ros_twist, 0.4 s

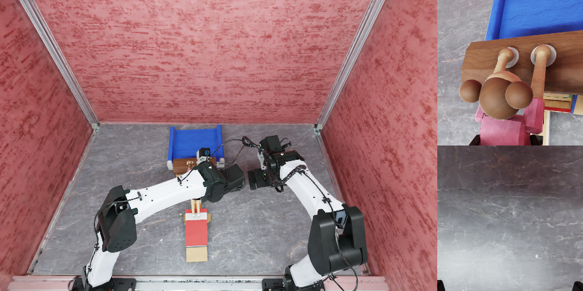R 332 -235 124, 30 4 -95, 16 -99 0, 95. L 323 20 166, 65 38 -65, 19 -92 -34, 36. Camera -126 -62 893, 64 0 -77, 0 -100 0

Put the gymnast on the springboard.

right_twist: {linear: {x: 0.000, y: 0.000, z: 0.000}, angular: {x: 0.00, y: 0.00, z: 0.00}}
right_gripper: {position: 0.096}
left_twist: {linear: {x: 0.000, y: 0.002, z: -0.003}, angular: {x: 0.00, y: 0.00, z: -0.01}}
left_gripper: {position: 0.031}
